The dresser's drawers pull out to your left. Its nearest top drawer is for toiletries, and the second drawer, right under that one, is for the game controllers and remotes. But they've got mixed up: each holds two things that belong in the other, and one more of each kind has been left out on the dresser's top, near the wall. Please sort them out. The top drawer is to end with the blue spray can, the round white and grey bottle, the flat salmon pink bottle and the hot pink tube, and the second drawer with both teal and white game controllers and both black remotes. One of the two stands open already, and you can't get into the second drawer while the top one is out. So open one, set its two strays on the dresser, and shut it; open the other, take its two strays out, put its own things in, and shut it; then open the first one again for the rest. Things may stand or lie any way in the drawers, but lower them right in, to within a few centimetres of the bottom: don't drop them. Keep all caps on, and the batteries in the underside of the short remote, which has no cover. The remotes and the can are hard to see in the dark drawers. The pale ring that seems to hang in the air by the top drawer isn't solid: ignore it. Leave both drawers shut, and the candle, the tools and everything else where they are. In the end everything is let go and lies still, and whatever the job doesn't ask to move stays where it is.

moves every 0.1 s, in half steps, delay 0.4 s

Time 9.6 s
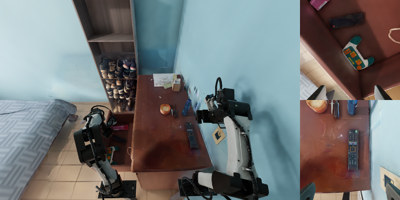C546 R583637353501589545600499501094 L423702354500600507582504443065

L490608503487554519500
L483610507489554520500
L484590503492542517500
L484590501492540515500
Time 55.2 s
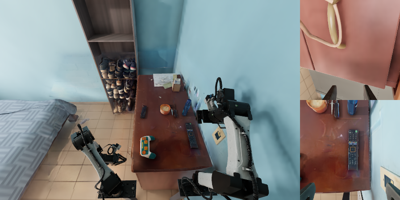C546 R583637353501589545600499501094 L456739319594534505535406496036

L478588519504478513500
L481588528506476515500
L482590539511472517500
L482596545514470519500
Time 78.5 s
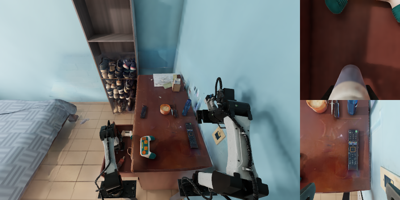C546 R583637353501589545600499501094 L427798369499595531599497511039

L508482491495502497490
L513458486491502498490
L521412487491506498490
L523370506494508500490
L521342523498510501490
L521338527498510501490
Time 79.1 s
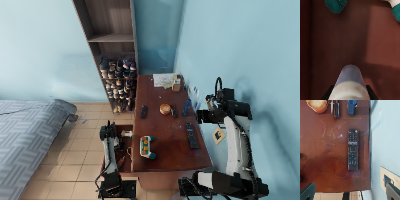C546 R583637353501589545600499501094 L429796365500596528599497511039

L524348512494512500490
L530360489487514498490
L534370473482516497490
L537370470480518495490
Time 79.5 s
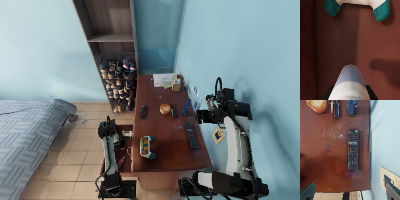C546 R583637353501589545600499501094 L432771370500595531600498506039

L538366474482518497490
L539362476484520496490
L541362477484520496490
L544362479484520494490
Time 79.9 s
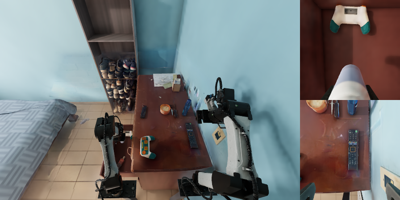C546 R583637353501589545600499501094 L436751372502595530600498501039

L547360488486522494490
L550352494490522495490
L557350496492520494490
L563350496492518494490
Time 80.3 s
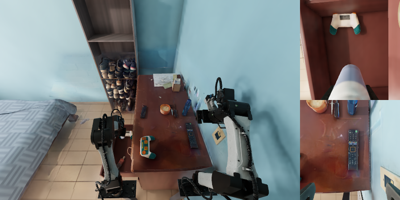C546 R583637353501589545600499501094 L441730372504596527600498493039

L577358498493514496490
L587366497493508498490
L603384495493508498490
L609394495494506500490
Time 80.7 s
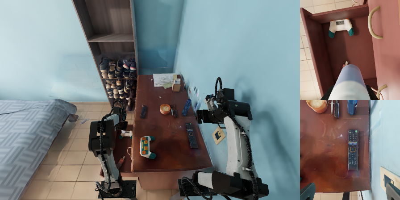C546 R583637353501589545600499501094 L448708376505596527599499485039

L598416492494504500490
L583434492494502502490
L571454492492500502490
L543474491492496502490
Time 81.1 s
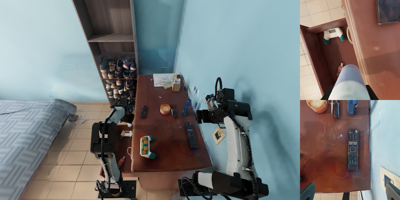C546 R583637353501589545600499501094 L465691379509596527597498475039

L548486499492498502490
L555494503490498503490
L571492508493500504490
L558490506
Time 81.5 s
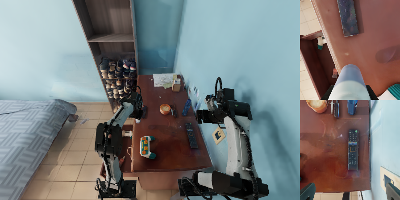C546 R583637353501589545600499501094 L481680380511595529596498470039

L558494506496500501490
L557500508497498503490
L569504515497500503490
L559506510
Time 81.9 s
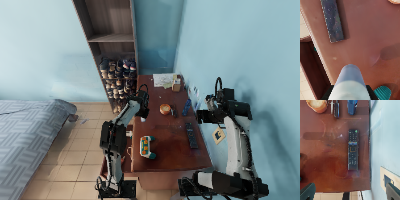C546 R583637353501589545600499501094 L492679381512595528595498468039

L560512512498500501490
L555518515500500500490
L566522524504500499490
L555518523
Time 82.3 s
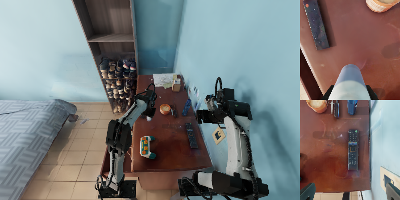C546 R583637353501589545600499501094 L504679383513595529594497465039

L557526531510502497490
L556530542515504494490
L556534548517504493490
L537546533509502495490
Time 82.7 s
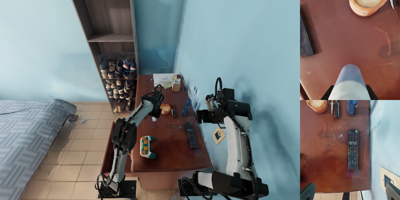C546 R583637353501589545600499501094 L514683383514595528593497463039

L517552514502500499490
L499552502497500503490
L494548500495500504490
L496538501497500503490
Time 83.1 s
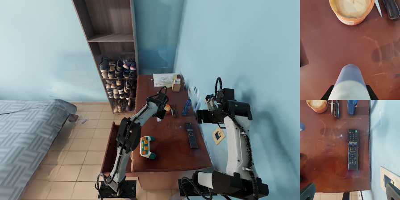C546 R583637353501589545600499501094 L521687386518593532591496460039

L497534503497500503490
L496534501
L496534501495500504490
L496536499495500504490
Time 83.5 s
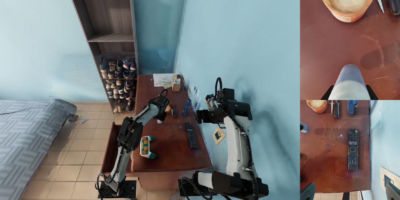C546 R583637353501589545600499501094 L521692385517594530591496460039

L496534499495500504490
L496532499495500504490
L496528501
L497524503
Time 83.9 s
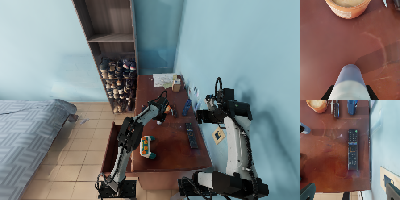C546 R583637353501589545600499501094 L520695384516594529591497460039

L499522502
L497522503
L499522502
L499520502
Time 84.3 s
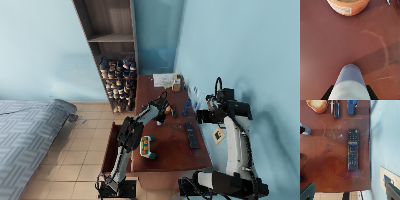C546 R583637353501589545600499501094 L520696384516595528591497460039

L497512503
hold
L499496504
L499496504
L499496504
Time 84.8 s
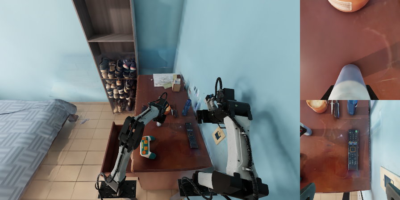C546 R583637353501589545600499501094 L520699384515595526592497460039

L499496504
L501496502
L501496502
L501496502
L501496502
L502496501
L503502503
L504506507504500499490
L502506506504500499540
L501508502502500499540
L494512495499500502528
L492514488495500504505
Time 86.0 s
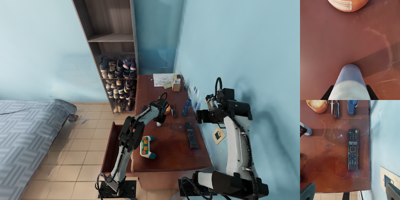C546 R583637353501589545600499501094 L520699384515595527591497460039

L489516484493500504500
L489518483492500507500
L489518483492500507500
L489516483492500507500
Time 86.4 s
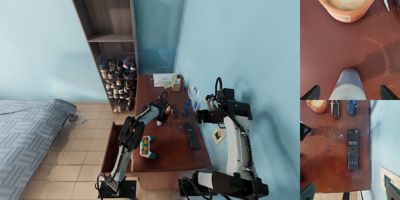C546 R583637353501589545600499501094 L522698387518593531591496460082

L480508468486500508500
L472498454481498512500
L472458448484498511500
L476416447488496508500
L478370446495496504500
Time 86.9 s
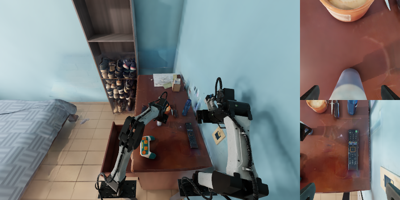C546 R583637353501589545600499501094 L521699386516594530591497460082

L485330448500496500500
L493354461
L489360462508504493500
L477370459508512491500
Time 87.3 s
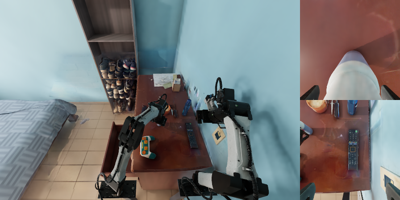C546 R583637353501589545600499501094 L516697378509598519592499460082

L451402460510512491500
L432424468515512487500
L421454473515508487500
L427484484511506488500
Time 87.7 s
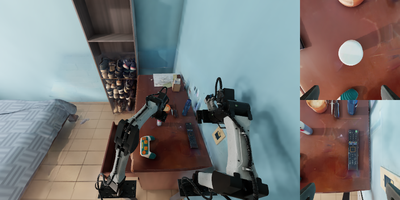C546 R583637353501589545600499501094 L515678374511597523591499460082

L441502490509508489500
L447512489508510491500
L465502494510510491500
L463498496512508490500
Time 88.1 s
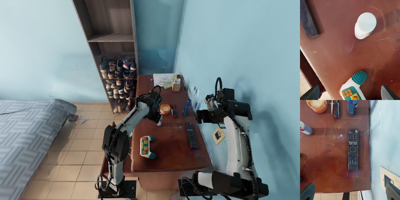C546 R583637353501589545600499501094 L501672368512596525591500458082

L460500499512508490500
L446510493510508491500
L460502499510506491500
L463504501510508493500
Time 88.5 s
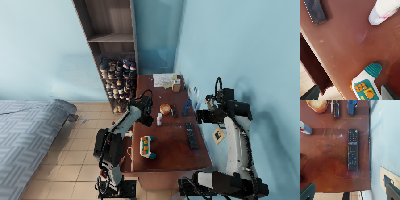C546 R583637353501589545600499501094 L491678364511597523590500457082

L463508501510508493500
L449518496508508493500
L460510499508506493500
L461508503508508493500
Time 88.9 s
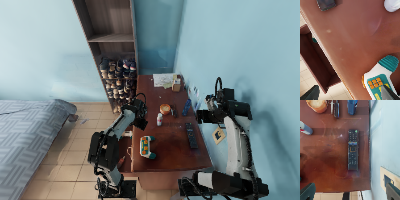C546 R583637353501589545600499501094 L481684362510597521590500457082

L459510504510510493500
L445520497509508495500
L458512500509506495500
L464514504511508495500
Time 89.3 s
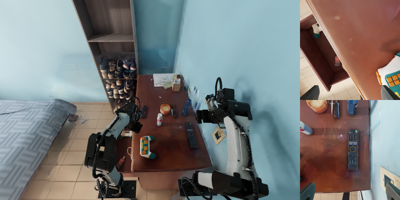C546 R583637353501589545600499501094 L471690359509598519590500457082

L461518509511508495500
L447530505510506497500
L461520507510506497500
L469530507510506497500
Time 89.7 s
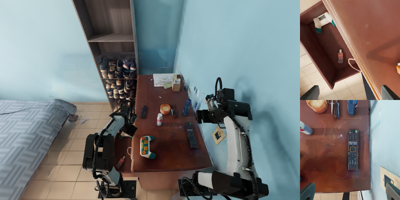C546 R583637353501589545600499501094 L462697357508598517590500456082

L469544507508506498500
L459560502503504497500
L466548506
L469552509504504499500
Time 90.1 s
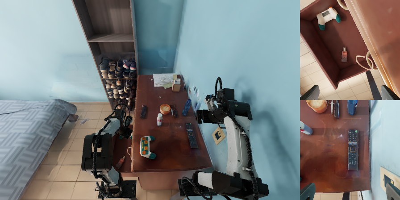C546 R583637353501589545600499501094 L453702355506598518590502457082

L471556508504504501500
L466570504
L471556502502502499500
L471556507503502503500
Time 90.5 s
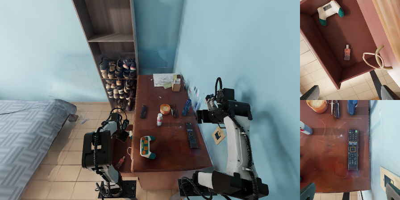C546 R583637353501589545600499501094 L446712353505598517590503457082

L469558509506504505500
L463574503502502506500
L468562499
L472562504501502504500
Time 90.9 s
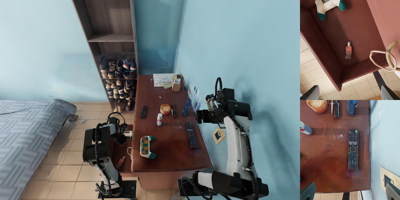C546 R583637353501589545600499501094 L441722351504599515590503457082

L473564508503502503500
L471580502501502504500
L477564499
L480564497501502504500
